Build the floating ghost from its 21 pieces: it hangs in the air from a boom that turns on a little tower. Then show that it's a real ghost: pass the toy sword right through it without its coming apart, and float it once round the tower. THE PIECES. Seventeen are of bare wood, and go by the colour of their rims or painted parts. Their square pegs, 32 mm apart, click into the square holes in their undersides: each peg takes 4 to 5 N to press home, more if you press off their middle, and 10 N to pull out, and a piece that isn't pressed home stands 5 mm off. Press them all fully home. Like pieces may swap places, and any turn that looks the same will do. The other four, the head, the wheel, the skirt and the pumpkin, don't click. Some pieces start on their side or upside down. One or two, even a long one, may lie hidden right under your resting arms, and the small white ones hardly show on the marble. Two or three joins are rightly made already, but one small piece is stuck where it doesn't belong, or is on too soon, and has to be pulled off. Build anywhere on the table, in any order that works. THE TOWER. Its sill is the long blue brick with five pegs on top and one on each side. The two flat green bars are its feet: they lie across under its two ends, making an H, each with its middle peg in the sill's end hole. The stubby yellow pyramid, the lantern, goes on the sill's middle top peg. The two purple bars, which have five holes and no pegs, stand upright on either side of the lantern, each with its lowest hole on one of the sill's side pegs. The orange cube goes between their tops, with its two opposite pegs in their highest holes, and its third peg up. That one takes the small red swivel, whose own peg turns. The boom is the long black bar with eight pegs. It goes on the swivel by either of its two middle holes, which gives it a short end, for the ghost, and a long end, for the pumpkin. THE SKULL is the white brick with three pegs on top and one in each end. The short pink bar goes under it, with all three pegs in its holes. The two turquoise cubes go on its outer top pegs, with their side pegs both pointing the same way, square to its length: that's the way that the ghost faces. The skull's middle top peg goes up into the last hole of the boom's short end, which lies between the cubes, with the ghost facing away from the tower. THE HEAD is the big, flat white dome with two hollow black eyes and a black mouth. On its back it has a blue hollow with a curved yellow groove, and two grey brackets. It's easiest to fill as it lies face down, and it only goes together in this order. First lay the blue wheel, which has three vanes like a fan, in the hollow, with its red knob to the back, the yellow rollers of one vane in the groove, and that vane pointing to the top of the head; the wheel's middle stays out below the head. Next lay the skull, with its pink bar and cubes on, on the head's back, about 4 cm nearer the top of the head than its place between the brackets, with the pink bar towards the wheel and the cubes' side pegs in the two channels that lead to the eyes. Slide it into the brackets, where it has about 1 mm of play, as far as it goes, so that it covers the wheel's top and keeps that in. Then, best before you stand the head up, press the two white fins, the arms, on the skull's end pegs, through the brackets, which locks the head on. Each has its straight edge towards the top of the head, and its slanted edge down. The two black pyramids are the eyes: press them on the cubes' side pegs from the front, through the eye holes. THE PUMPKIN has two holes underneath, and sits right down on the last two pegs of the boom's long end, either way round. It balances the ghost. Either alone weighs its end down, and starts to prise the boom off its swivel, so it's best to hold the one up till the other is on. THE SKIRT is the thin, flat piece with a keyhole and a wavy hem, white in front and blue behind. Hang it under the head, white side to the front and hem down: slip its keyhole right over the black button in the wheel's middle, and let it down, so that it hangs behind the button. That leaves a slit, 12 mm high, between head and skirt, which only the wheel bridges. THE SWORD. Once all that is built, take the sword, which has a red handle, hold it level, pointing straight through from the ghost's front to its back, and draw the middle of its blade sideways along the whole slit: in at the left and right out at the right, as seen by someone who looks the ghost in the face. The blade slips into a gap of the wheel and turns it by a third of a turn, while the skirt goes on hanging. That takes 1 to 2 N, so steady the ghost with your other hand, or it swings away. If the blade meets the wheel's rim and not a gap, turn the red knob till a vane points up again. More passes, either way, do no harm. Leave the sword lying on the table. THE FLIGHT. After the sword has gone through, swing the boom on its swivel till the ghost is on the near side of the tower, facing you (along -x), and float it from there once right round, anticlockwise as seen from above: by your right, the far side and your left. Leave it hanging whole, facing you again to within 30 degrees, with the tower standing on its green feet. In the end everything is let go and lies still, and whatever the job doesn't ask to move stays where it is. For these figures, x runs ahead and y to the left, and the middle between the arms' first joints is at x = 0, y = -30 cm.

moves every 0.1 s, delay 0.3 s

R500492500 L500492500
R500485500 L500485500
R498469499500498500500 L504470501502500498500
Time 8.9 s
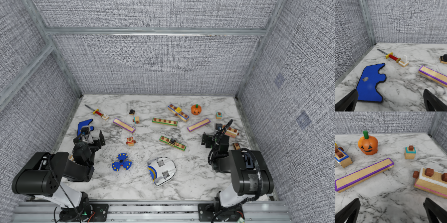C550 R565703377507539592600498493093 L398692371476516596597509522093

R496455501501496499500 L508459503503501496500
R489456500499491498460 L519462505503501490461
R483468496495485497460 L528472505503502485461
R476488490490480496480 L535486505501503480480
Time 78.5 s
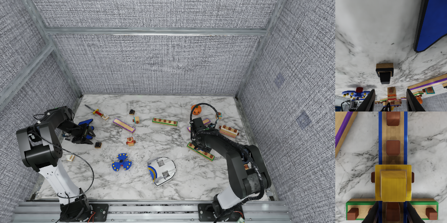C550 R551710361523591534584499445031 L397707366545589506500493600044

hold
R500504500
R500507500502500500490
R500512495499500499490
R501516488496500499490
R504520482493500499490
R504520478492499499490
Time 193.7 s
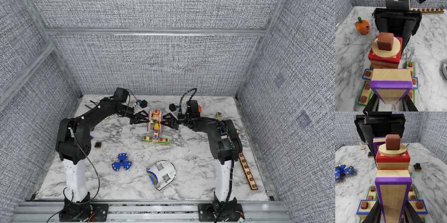C550 R491688388403521510511500599030 L476684387584555505505501400031

L492509505500495505490
L492509505500495505490
L493509504500496505490
L493508503499496505490
L493508502499496505490
L493508501499497505490
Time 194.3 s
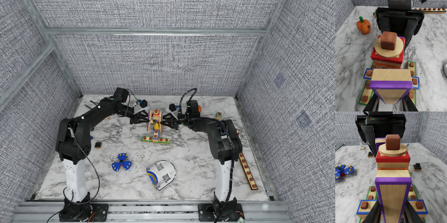C550 R491688388403521510511500599030 L476684388583555506506502400031

L493508501499497504490
L493508501499497504490
L493508501499497504490
L493508501499497504490
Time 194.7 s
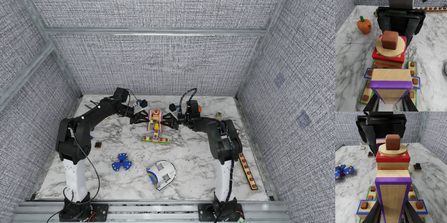C550 R491688388403521510511500599030 L475684388583555507507502400031

L493508501499497504490
L493508501499497504490
L494507501499497504490
L496504500499498503490
L498501500
L498500500
hold
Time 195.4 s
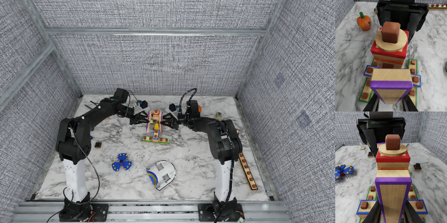C550 R491688388403521510511500599030 L475686388582557507508501400031

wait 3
R500504498 L501499499
R499506497498500499490 L503499498
R499509496497500499490 L504498498
R498512495496500498490 L505498498501500499490
R498513494495500498490 L506499498
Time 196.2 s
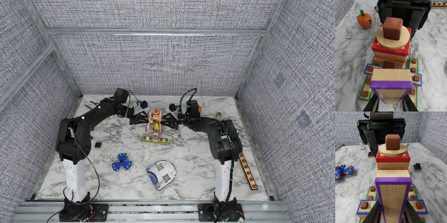C550 R491688388403521510511500599030 L474686389581558508509501400031

R498515493495500498490 L505500499
R498515493495500498490 L504502501
R498515493495500498490 L504504501
R498514493495500498490 L504506501
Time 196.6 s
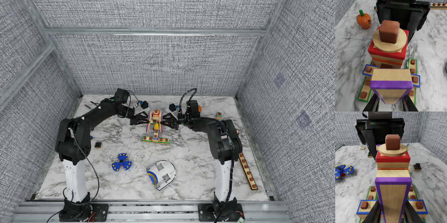C550 R491688388403521510511500599030 L475686388581558508509500400031

R498515493495500498490 L504508501
R498515493495500498490 L504509501
R498515493495500498490 L504511501
R498515493495500498490 L504512500
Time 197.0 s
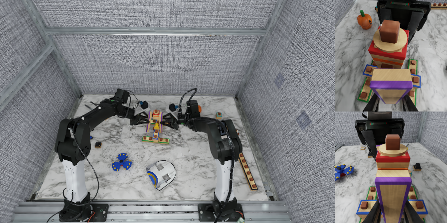C550 R491688388403521510511500599030 L475686388581558509510501400031

R498515493495500498490 L504514500
R498515493495500498490 L504515500
R498515493495500498490 L504516499
R498515493495500498490 L505515500
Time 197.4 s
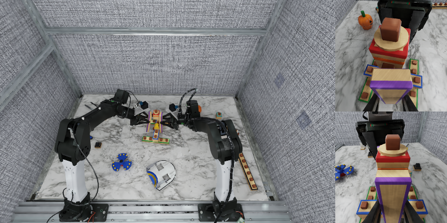C550 R491688388403521510511500599030 L475687388581558510510503401031

R498514493495500498490 L504514501
R498514493495500498490 L504513503
R498515493495500498490 L505513504
R498515493495500498490 L505512506
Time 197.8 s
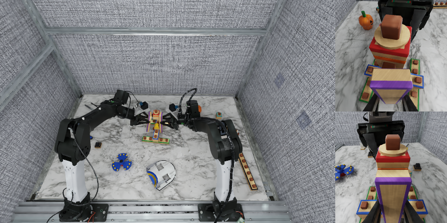C550 R491688388403521510511500599030 L475687389581557510510503401031

R498515493495500498490 L505511508
R498515493495500498490 L505510510
R498514493495500498490 L505510510
R498514493495500498490 L504510510
R498515493495500498490 L504509511
R497515493495500498490 L504508511499502499490
R497514493495500498490 L506507510500504498490
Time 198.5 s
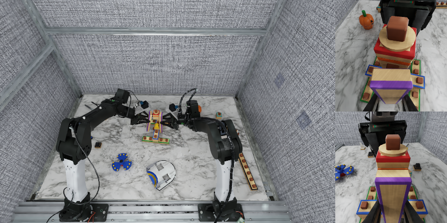C550 R491688388403521510511500599030 L475687390581558509510502401031

R497515492495499498490 L507507509500506497490
R496515492495499498490 L508506507501509496490
R496515491496499498490 L509505506501510495490
R495515491496498498490 L510505504501511494490
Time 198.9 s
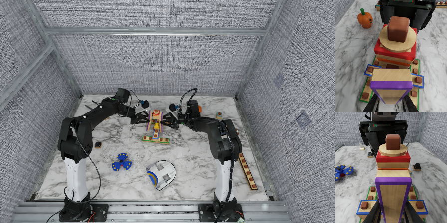C550 R491688388403521511511500599030 L475687390580559507509500400031

R495514491496498498490 L511504503501512494490
R494514491496498498490 L512503501500512493490
R493514490496498498490 L512502500500513492490
R493514490496498498490 L513502498500513492490
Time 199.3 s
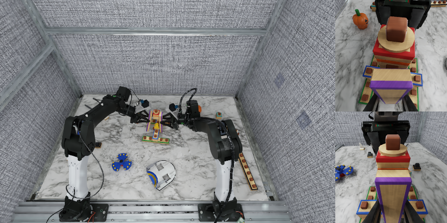C550 R491688388403521511511501599030 L475687390581559501502499400031

R493514490496498498490 L513502497500510492490
R493514490496498498490 L513502497499508492490
R493514490496498498490 L513502497499506492490
R493514490495498498490 L513501497498506492490
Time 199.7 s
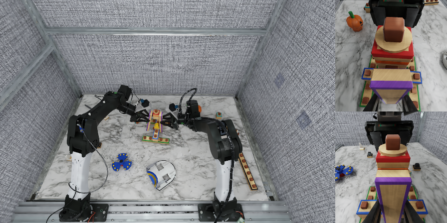C550 R491688389403521511511500599030 L476687391581559495493500400031

R493514490495498498490 L513502497498505492490
R493514490495498498490 L513501497498505492490
R493514490495498498490 L513502497498505492490
R493514490495498498490 L513502497498505492490
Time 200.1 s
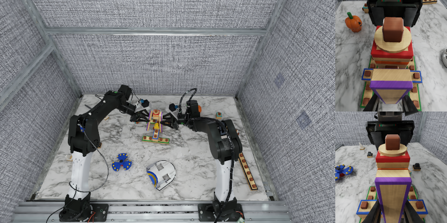C550 R491688389403521511511500599030 L476687391581559494492501400031

R493514490495498498490 L513502497498505492490
R493514490495498498490 L513502497498505492490
R493514490495498498490 L513501497498505492490
R493514490495498498490 L512501497498504493490
R493514490495498498490 L511501497499503494490
R493514490495498498490 L511501497499503495490
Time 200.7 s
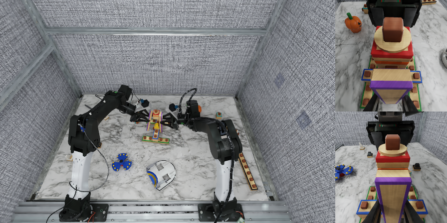C550 R491688388403521511511500599030 L476687391581558493491500400031

R493514490495498498490 L511501497499503495490
R493513491496498498490 L512501497499503494490
R493512491496498498490 L512502496498503492490
R493510492496498498490 L513502496498503490490
R493509492497498499490 L513503496497503489490
R493508493497498499490 L513503495497503488490
R493507494 L513503495497503489490
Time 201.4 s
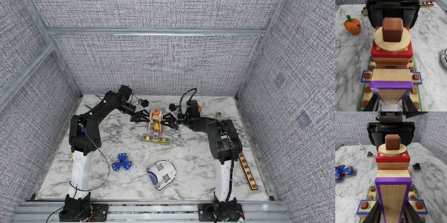C550 R491688388403521511511500599030 L476687391583556492490500401031

R493506494498498499490 L513503495497503489490
R493505495 L512503494497503490490
R493505495 L511503494497503491490
R493505494 L510503494497503493490
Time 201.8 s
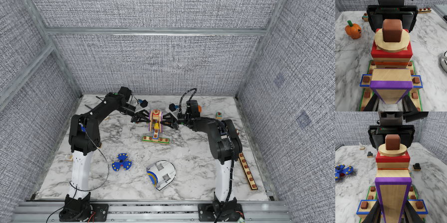C550 R491688389403521511511500599030 L477688390586550491489500401031

R493505494 L509503494497503494490
R493505494 L509503494497503495490
R493505494 L509503494497503495490
R493505494 L509503494497503495490
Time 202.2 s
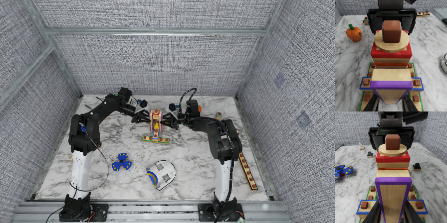C550 R491688389403521511511500599030 L478688391588547491489501401031

R493505494 L509503494497503495490
R493505494 L509503494497503495490
R494505494 L508503494497502497490
R494506495 L507504495497502499490
R495506495498499499490 L506504495498502500490
R495506495 L505504495498502502490
R495506496 L504504495498502504490
R496507496 L503505496498502506490
R496507496 L502505496498501508490
R497507497498500499490 L501505496499501509490
R497507497 L501506497500500508490
R497507497 L502506497500500507490
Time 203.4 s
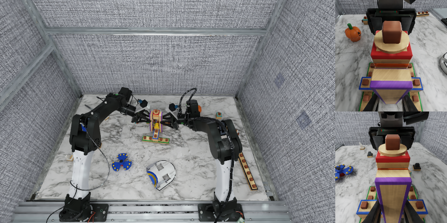C550 R491688389403521511511500599030 L478688390587547489488500401031

R497507497 L502506497499500506490
R497507497 L502506496499501506490
R496507497 L502506496499501506490
R496507497 L502506496499500505490
